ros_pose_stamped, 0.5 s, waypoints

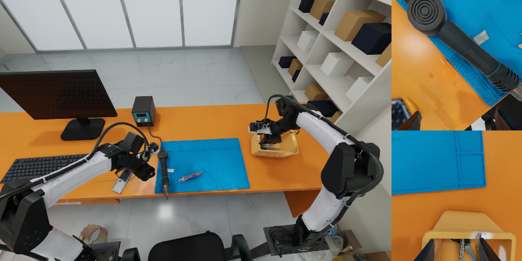R 398 -342 151, 26 35 -90, 97 -13 23, 43. L 307 192 101, 24 -24 -94, -69 -72 1, 73. Camera -78 -3 806, 64 -4 -76, -8 -100 -1
right_pose: {position: {x: 0.3976, y: -0.3423, z: 0.1507}, orientation: {x: -0.718, y: -0.659, z: -0.220, w: 0.044}}
right_gripper: {position: 0.0428}
left_pose: {position: {x: 0.3069, y: 0.1923, z: 0.1008}, orientation: {x: 0.914, y: -0.368, z: 0.159, w: 0.070}}
left_gripper: {position: 0.0726}

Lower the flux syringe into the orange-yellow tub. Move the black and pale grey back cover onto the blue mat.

right_pose: {position: {x: 0.3555, y: -0.2073, z: 0.1403}, orientation: {x: -0.672, y: -0.703, z: -0.205, w: 0.113}}
right_gripper: {position: 0.0439}
left_pose: {position: {x: 0.3163, y: 0.3152, z: 0.0575}, orientation: {x: 0.962, y: -0.204, z: 0.177, w: 0.037}}
left_gripper: {position: 0.0736}
